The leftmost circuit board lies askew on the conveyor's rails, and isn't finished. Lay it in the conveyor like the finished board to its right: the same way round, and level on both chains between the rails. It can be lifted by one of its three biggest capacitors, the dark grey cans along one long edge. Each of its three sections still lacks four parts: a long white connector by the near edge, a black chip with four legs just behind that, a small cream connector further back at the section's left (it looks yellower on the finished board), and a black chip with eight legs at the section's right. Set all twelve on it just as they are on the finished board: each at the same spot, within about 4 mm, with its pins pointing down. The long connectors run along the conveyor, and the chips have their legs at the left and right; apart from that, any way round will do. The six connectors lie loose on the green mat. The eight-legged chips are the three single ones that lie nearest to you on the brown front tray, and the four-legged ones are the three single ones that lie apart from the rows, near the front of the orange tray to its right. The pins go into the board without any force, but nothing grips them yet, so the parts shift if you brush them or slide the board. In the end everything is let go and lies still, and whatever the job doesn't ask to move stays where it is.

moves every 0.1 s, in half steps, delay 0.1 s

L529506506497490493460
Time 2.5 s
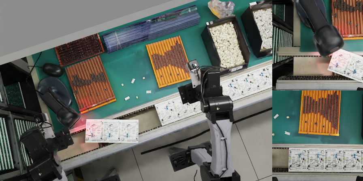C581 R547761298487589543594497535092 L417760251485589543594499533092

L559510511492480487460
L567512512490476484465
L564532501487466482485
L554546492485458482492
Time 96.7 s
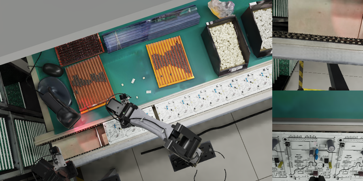C581 R486827267503600497593498536006 L418814215493599515591500542030

R439496465503506507500
R439496465503508505500
R426498457503508507500
R439496463501504504500
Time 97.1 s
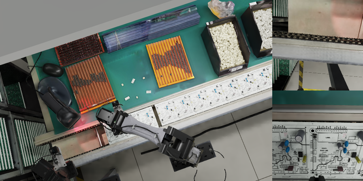C581 R477828260502600498593499536006 L418814215493599515591500542030

R443498461501506504500
R444498466501506504500
R446500466502506502500
R453506463
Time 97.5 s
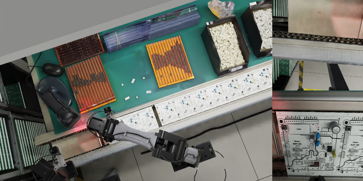C581 R468829253501600498593500536006 L418814215493599515591500542030

R462508470
R469508477
R474504486
R481506493
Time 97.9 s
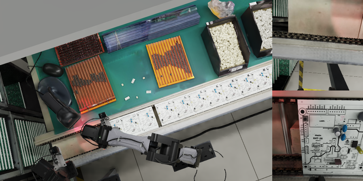C581 R463832248501600498594500535006 L418814215493599515591500542030

R486508498
R490512501
R488516500
R490514501
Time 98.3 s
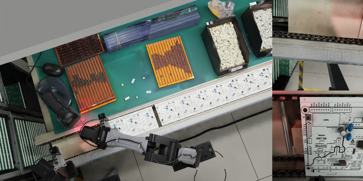C581 R462833247501600498594499534006 L418814215493599515591500542030

R492518501
R496522499
R498520500
R500516498
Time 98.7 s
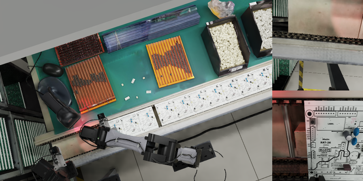C581 R461834247500600498594500534006 L418814215493599515591500542030

R498510500
R498508500
R498508500
R498508500
R500508498
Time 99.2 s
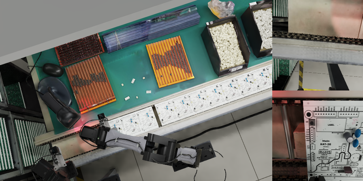C581 R461835247500600498594500534006 L418814215493599515591500542030

R500506498
hold
hold
hold
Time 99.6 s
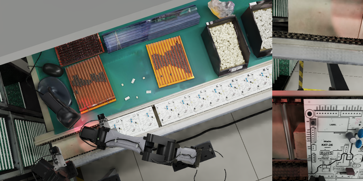C581 R461836247500600498594500534006 L418814215493599515591500542030

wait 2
R500506502
R500512502
R498516502
R497518504
R495510503
R497504504
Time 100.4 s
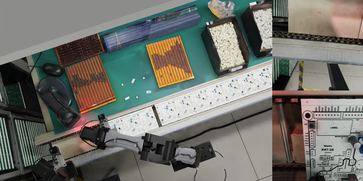C581 R461839247501600498594500534006 L418814215493599515591500542030

hold
hold
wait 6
R498498502500500502514
R498498502500500502510
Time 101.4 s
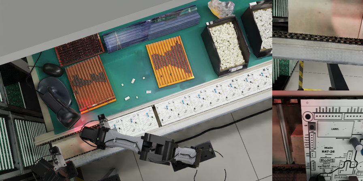C581 R461839247501600498594500534007 L418814215493599515591500542030

R502498502502500500506
R508500503
R508500503
R507500505
R506450503
R504400503
R521392525
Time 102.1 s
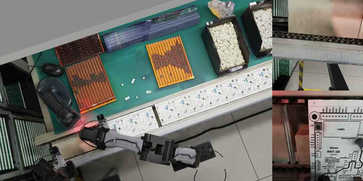C581 R461839247501600499594500534016 L418814215493599515591500542030

R528392545499502504500
R546410557497504506500
R557438569497504504511
R563460564496500499511
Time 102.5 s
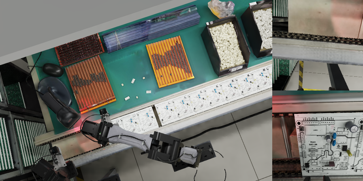C581 R465827254501600501595499531018 L418814215493599515591500542030

R562472560496498499507
R541472538495494503500
R538468542497494506500
R537464548499494508500
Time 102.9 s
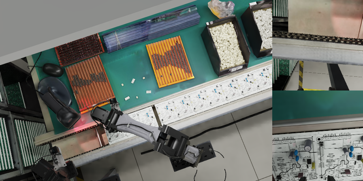C581 R475827264504600499596496528026 L418814215493599515591500542030

R546464561499496508500
R531466547499498510500
R529468547501496510500
R533470549501494510500
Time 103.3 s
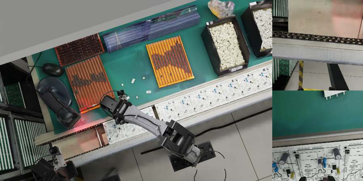C581 R483826273505600499597496525026 L418814215493599515591500542030

R540468560501496510500
R527468552501498510500
R527468552501496510500
R529468553501494510500
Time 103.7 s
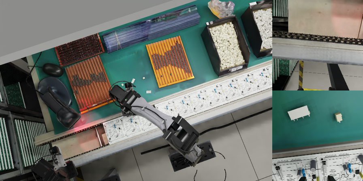C581 R491826281505600498597495523026 L418814215493599515591500542030

R537466562502494510500
R529466551502496510500
R527472550502496510500
R526478554502494510500
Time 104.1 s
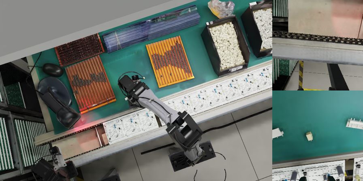C581 R499826290505600498598495521026 L418814215493599515591500542030

R533482565502496510500
R526484558502498510500
R523484562502496510500
R520482568504494511500
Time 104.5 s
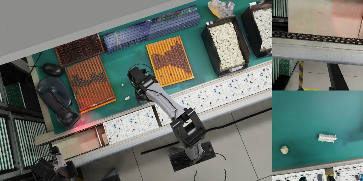C581 R507826297505600497598496519026 L418814215493599515591500542030

R526482581504494511500
R521486566502496510500
R523488564501496508500
R525488562501496508500
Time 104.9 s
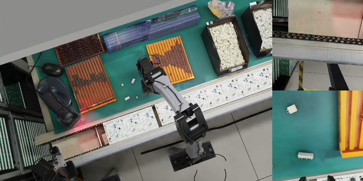C581 R513826306504600499598497518026 L418814215493599515591500542030

R528488569501496508500
R523488552499496506500
R518492543499496506500
R511494536497494506500
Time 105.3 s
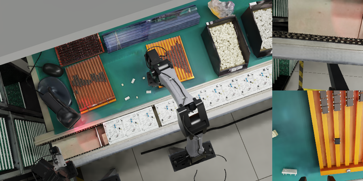C581 R519826315503600500599497516026 L418814215493599515591500542030

R513494536497494506500
R515494537497496506500
R512496530499496506500
R504496525499496508500
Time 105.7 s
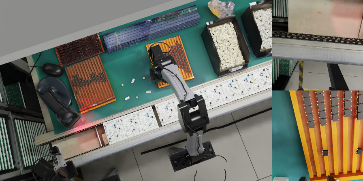C581 R523827319503600500599497516026 L418814215493599515591500542030

R501498522499496508500
R500498524499496508500
R498498526501496508500
R498498528501496508500
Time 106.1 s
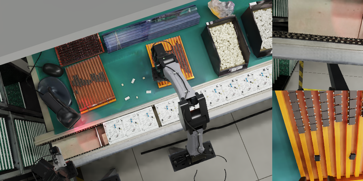C581 R525829321504600499599497516026 L418814215493599515591500542030

R494496525501496508500
R490492525503496508500
R489490521503496508500
R487488518503498508500
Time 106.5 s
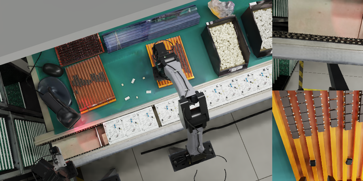C581 R526830322504600498598496517026 L418814215493599515591500542030

R487488518503498508500
R487488518503498508500
R490490515501498508500
R491496507499498506500
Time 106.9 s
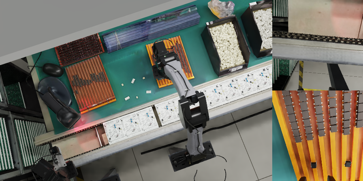C581 R526828324503600500598497517026 L418814215493599515591500542030

R494500497
R495502493
R497502493
R499500496
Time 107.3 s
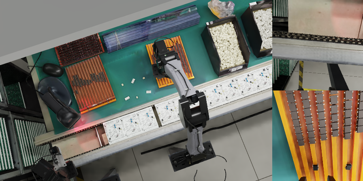C581 R525828325501600500598499518026 L418814215493599515591500542030

hold
hold
hold
hold
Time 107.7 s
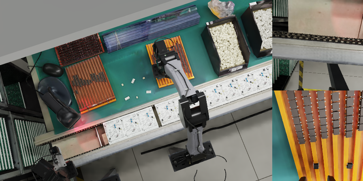C581 R525828324501600499598499518026 L418814215493599515591500542030

hold
R498510500
R496516499500498500500
R496522499500496500500
R496526499
R496526501
R496528499
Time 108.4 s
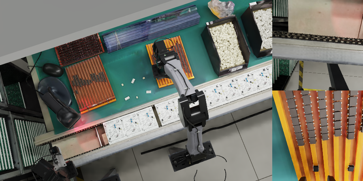C581 R525830324501600498598499519026 L418814215493599515591500542030

R498532500
R498528498
R498522500
R496516499
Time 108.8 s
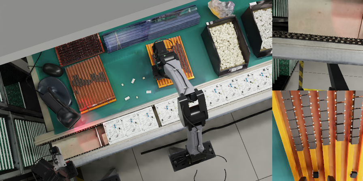C581 R525832324501600498598499519026 L418814215493599515591500542030

R496514499
R498512498
R498514498
R498510498
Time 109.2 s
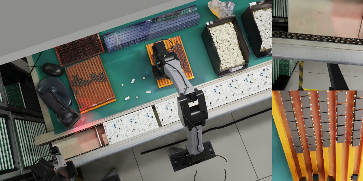C581 R525833324501600499598499519026 L418814215493599515591500542030

R498504502
hold
hold
hold
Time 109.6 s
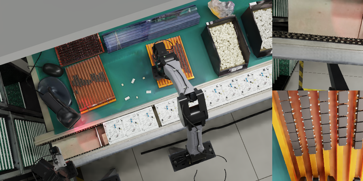C581 R525834324501600499598499519026 L418814215493599515591500542030

hold
hold
R500500498500500500495
R500500498500500500495
R500500500500500500492
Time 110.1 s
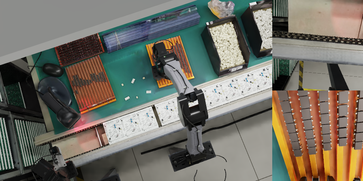C581 R525834324501600499598499519024 L418814215493599515591500542030

R498500498500500502492
R498500498500500502492
R498500498500500502493
R498498498500500502494
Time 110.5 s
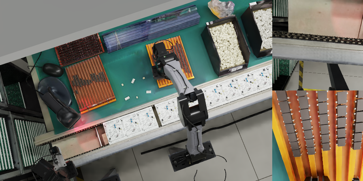C581 R525834324501600500598499519013 L418814215493599515591500542030

R498500498500500502495
R498500498500500502495
R498500498500500500495
R498500498500500500495
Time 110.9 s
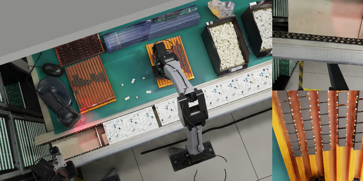C581 R525834324501600500598499520005 L418814215493599515591500542030

R498500498500500500495
R500500498500500500495
R500450500498500500506
R498400502
R489396476
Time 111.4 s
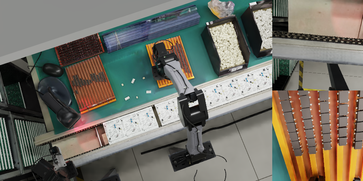C581 R525833324501600499598500520005 L418814215493599515591500542030

R481408453504498501500
R477434422500496498500
R471456411500496498500
R470470417502498498500
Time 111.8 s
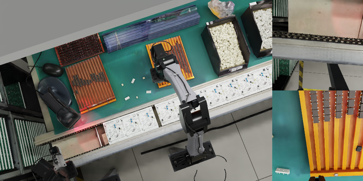C581 R522824317500600498597501523006 L418814215493599515591500542030

R472482419504500499500
R478478458510502499500
R473478466514502502500
R469480463516504502500
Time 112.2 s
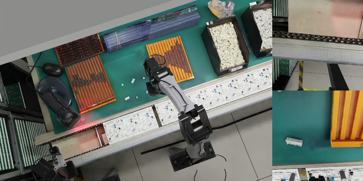C581 R518825302502600493596500527006 L418814215493599515591500542030

R466486442514502502500
R471480463514502502500
R470480467514504504500
R471484465514504504500
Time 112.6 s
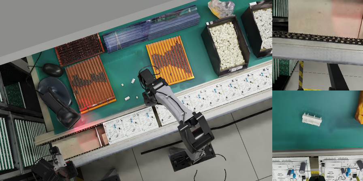C581 R514826291502600493595500530006 L418814215493599515591500542030

R466488442512502504500
R471482461512502504500
R469482465514504504500
R467486463514504504500
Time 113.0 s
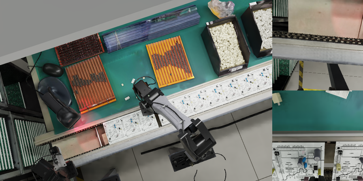C581 R510828281502600493594500533006 L418814215493599515591500542030

R464492442512502504500
R461494436512502504500
R464492444512504504500
R467490463511506506500
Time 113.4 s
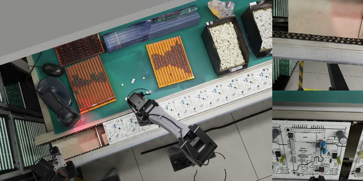C581 R506830269503600494593500537006 L418814215493599515591500542030

R471494476511508506500
R474498482511510506500
R476500484511508506500
R477494493511508506500
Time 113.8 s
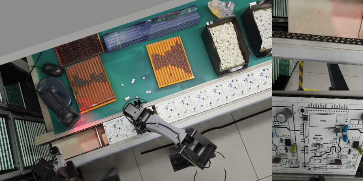C581 R504833261503600494593500537006 L418814215493599515591500542030

R481496505511508506500
R484496514511508506500
R487500516509506505500
R488504514510506503500
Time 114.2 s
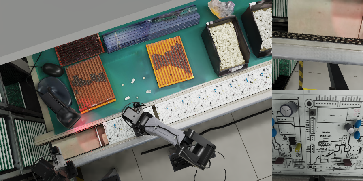C581 R502834259502600495593500536006 L418814215493599515591500542030

R490502515510504503500
R490504515508504501500
R492506513508504501500
R490504515508504501500
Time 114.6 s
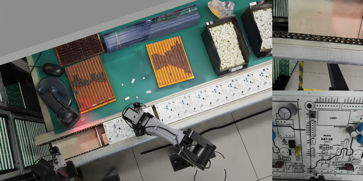C581 R502836260500600496593501536006 L418814215493599515591500542030

R494502513506504499500
R492498513506504499500
R492498513506504499500
R494496513506504499500
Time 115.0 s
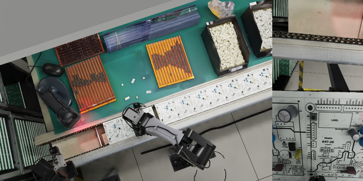C581 R502837260499600496593502536006 L418814215493599515591500542030

R494496511506504499500
R494496511506504499500
R494496511506502499500
R494494511506502499500
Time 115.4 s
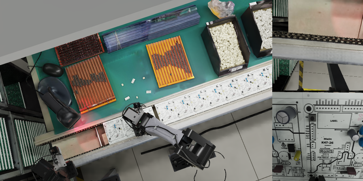C581 R502837260500600497594501535006 L418814215493599515591500542030

R493494509
R493492509
R495496505
hold
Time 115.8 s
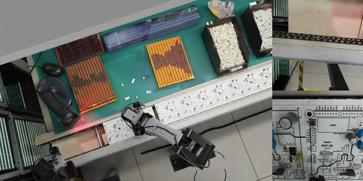C581 R501836261500600499594500534006 L418814215493599515591500542030

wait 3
R500506498
R500512498
R500516498
R500520498
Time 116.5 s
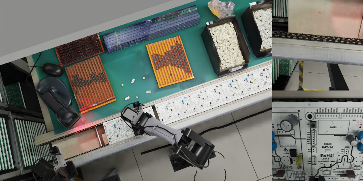C581 R501837261500600499594500534006 L418814215493599515591500542030

R502516498
R505512497
R507510495
R509510493
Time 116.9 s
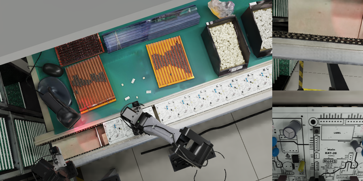C581 R500838262499600500594501534006 L418814215493599515591500542030

R509510493
R509510493
R511510492
R511508494
